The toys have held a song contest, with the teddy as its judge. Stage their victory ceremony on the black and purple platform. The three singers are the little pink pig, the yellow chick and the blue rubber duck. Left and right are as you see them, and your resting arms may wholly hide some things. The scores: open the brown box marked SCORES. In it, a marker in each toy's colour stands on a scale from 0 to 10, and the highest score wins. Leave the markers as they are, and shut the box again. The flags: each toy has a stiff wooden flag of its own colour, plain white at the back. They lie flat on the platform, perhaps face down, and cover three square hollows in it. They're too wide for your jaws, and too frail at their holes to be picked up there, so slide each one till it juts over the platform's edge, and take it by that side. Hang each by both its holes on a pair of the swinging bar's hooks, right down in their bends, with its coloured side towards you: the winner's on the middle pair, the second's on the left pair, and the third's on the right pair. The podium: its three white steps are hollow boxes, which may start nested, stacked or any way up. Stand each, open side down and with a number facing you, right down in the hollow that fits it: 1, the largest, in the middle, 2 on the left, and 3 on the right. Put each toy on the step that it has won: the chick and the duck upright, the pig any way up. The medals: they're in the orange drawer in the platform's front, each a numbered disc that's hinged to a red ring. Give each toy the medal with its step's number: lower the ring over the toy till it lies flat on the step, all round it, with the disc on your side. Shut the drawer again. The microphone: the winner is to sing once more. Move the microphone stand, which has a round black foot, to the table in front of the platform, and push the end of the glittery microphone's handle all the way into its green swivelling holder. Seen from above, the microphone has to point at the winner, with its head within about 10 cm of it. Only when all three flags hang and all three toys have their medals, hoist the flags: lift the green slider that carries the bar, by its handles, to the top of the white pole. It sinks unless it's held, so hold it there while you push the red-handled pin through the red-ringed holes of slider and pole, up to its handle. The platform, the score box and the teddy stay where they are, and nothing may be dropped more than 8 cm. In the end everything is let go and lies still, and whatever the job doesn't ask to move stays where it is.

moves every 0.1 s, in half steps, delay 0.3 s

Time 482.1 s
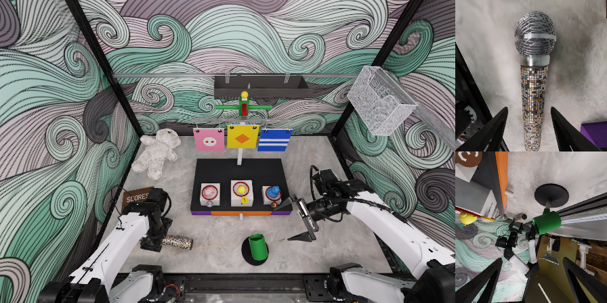C550 R545656302418555485536530412097 L436689299489599497515504599065

L499516510
L499520507
L499520507
L500514508
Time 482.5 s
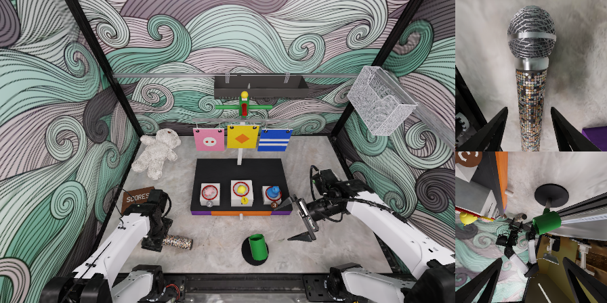C550 R545656302418555485536530412097 L436692300489599499515503599065

L500508508
L500502508
L500502506
L499502504
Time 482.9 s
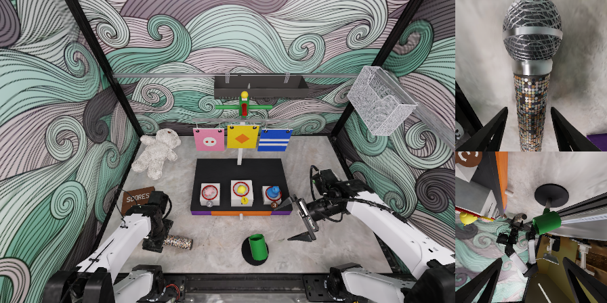C550 R545656302418555485536530412097 L435694300489599499515503599065

L499502504
L500502503
L502502504
L502502504
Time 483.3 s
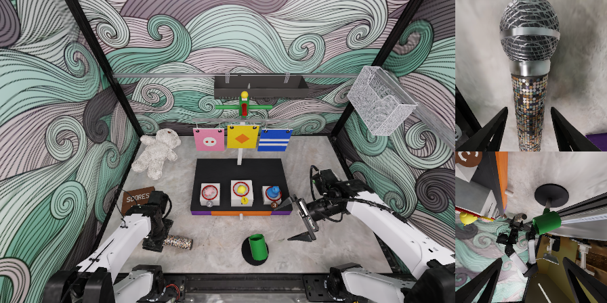C550 R545656302418555485536530412097 L435694301489599499515502599065

hold
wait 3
L500502500500500500460
L500502500500500500460
L500500500500500500460
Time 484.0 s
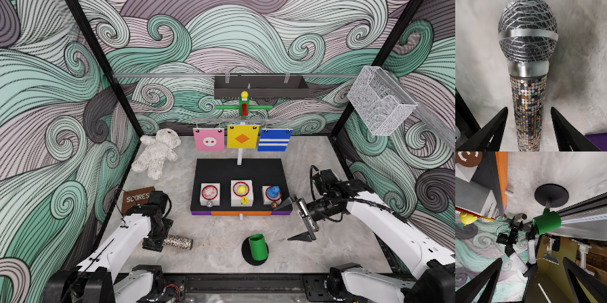C550 R545656302418555485536530412097 L435695301489599500515502599065

L500500500500500500461
L500500500500500500461
L500500500500500500461
hold
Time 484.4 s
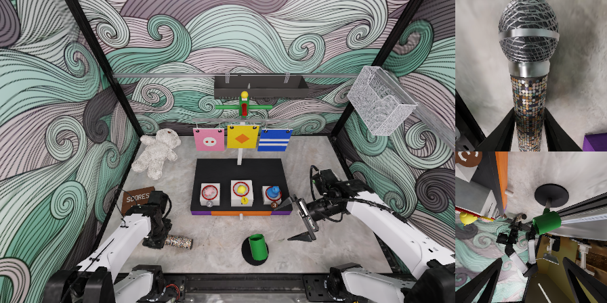C550 R545656302418555485536530412097 L435695301489599500515502599040

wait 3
L500478500
L500456500
L500438500
L500426503
L500440500
L498458493
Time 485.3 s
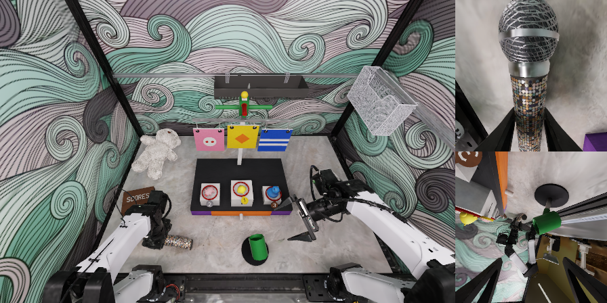C550 R545656302418555485536530412097 L435693301489599499515503599040

L498474490
L500480494
L500480500
L500480506
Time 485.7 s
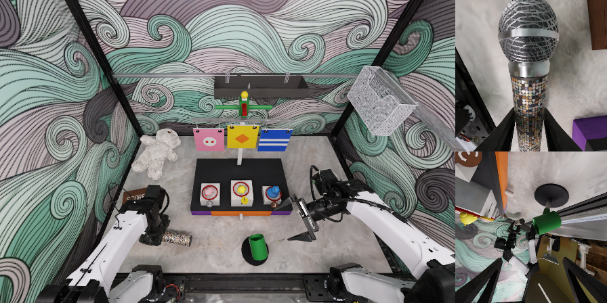C550 R545656302418555485536530412097 L435686301489599500515502599040

L499480507
L500480508
L500482508
L499482507
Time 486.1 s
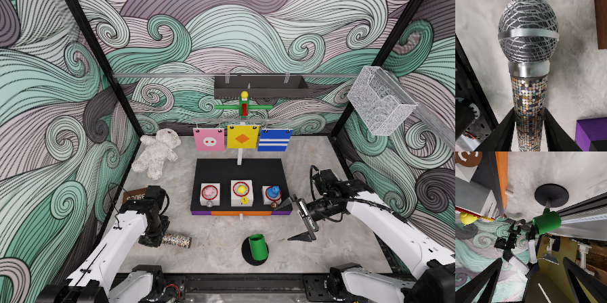C550 R545656302418555485536530412097 L435686300489599498515504599040

L499482507
L499482507
L502482507
L502482507
L500482506
L499482507
L499482507
L499482507
L499482507
L500482508
L502482507
L502482507
L499482507
L499482507
L499482507
L499482507
L499482507
L502482507
L502482507
L500482506
L499482507
L499482507
L499482507
L499482507
L500482506
L502482507
L502482507
L499482507
L499482507
L539452520513518507490
L580424535522538512490
L610398547529550519490
L609390548533544520490
L597396543532538525490
L593402542532538528490
L594404546535540527490
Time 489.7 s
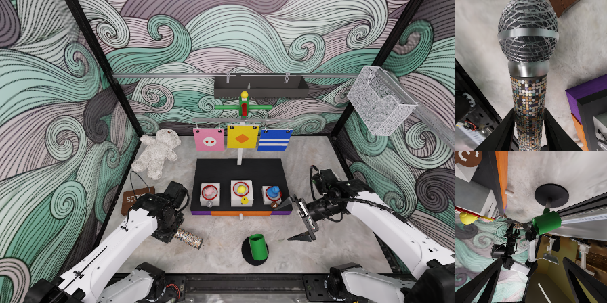C550 R545656302418555485536530412097 L451676305487599510541496591040

L597402551540542524490
L600406557543544522490
L606408560547546520490
L613412564549550519490
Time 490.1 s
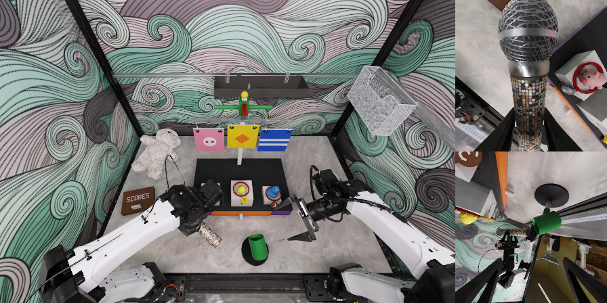C550 R545656302418555485536530412097 L471663311484595527566490575040

L622414566551554516490
L629412570553556511490
L636410574555556509490
L619420566551548504490
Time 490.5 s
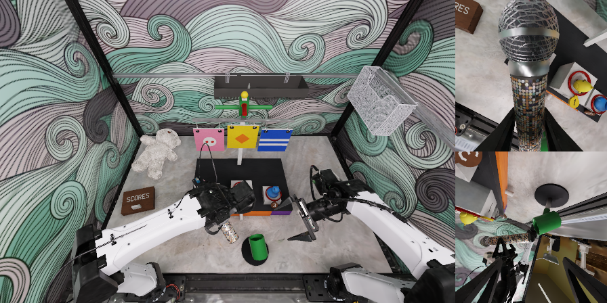C550 R545656302418555485536530412097 L491654317486588545584486552040

L599430558545538502490
L565440545537524499490
L546442538532514495490
L529442530528506494490
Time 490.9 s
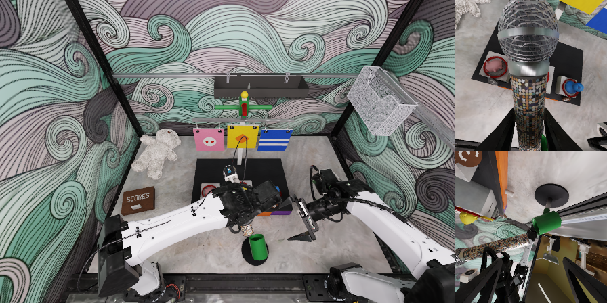C550 R545656302418555485536530412097 L510648323498579561596485524040

L522444526525502491490
L516448524522500491490
L515448522521498490490
L515450522521498490490
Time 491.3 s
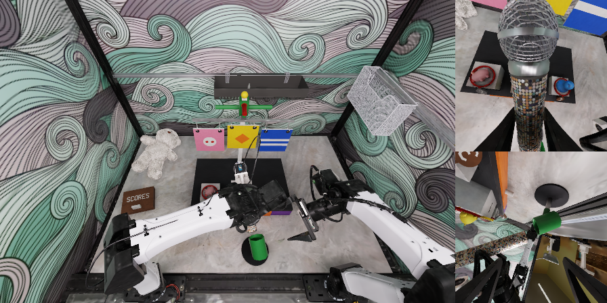C550 R545656302418555485536530412097 L515647326502576565598487513040

L512450522521496490490
L512450522521496490490
L512450522521496490490
L513450521521496490490
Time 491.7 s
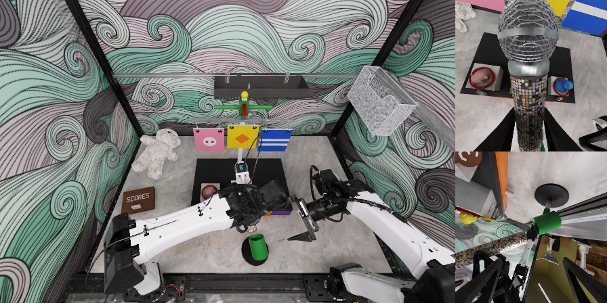C550 R545656302418555485536530412097 L516647326502575566598487512040

L512450522520496488490
L513450521520496488490
L513450521520496488490
L513450521520496488490
L513450521520496488490
L513450521520496488490
L510454518518496490490
L506466514514496494490
L502480507508498497490
L499486504
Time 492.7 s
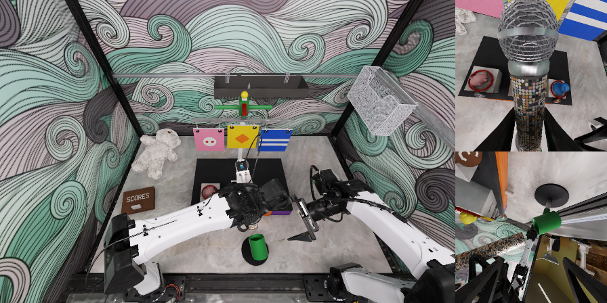C550 R545656302418555485536530412097 L517644328503572569598484512040

L499490501
L499490501
L499490501
L499490501
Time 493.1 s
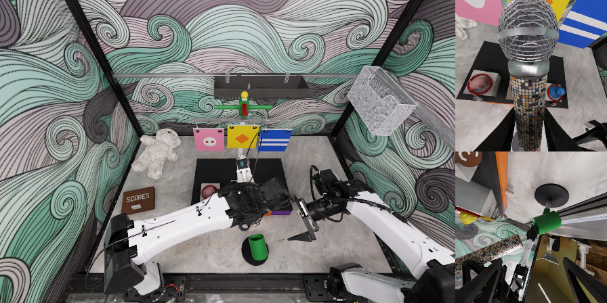C550 R545656302418555485536530412097 L517642329504570571598483512040

L499490501
L499490501
L499490501
L500492500
L500492500
L500494500
L500494500
L500494500
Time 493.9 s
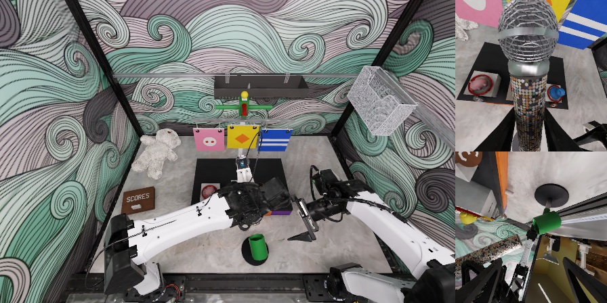C550 R545656302418555485536530412097 L517642329503569572598483512040

L499494499
L500494500
L499494499
L499494499
L499494499
L499494499
L500510494
L503524489
L501538484
L498546484
L495538487
L498528490
L498522490500494497490
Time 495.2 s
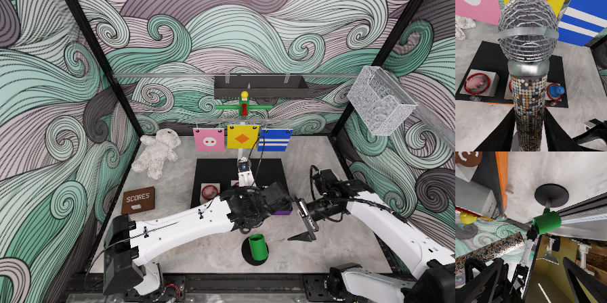C550 R545656302418555485536530412097 L519645327504569572598483510040

L497522489
L494520492
L493524490
L491526489
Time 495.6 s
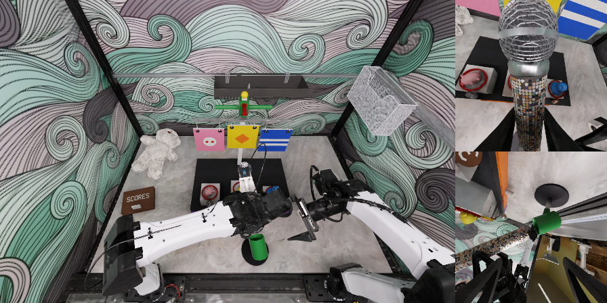C550 R545656302418555485536530412097 L519648326505569572598482510040

L491528486
L491526489
L490522493
L489518497
